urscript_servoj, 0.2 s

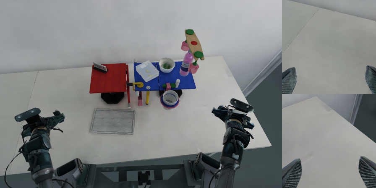R joints -31 38 -32 -1 35 1, 197 -419 253, 71 -44 -55, -51 -86 2, 80. L joints 32 37 -32 -1 36 1, 201 407 249, 75 34 -57, 43 -90 4, 95. Camera -123 11 916, 54 -3 -84, -4 -100 1
servoj([-0.5362, 0.6553, -0.5600, -0.0236, 0.6032, 0.0228]) # right
rq_move(51) # right
servoj([0.5528, 0.6452, -0.5501, -0.0154, 0.6228, 0.0203]) # left
rq_move(11) # left

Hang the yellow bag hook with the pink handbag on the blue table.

rq_move(49) # right
servoj([0.5469, 0.6506, -0.5503, 0.0035, 0.5944, -0.0107]) # left
rq_move(10) # left
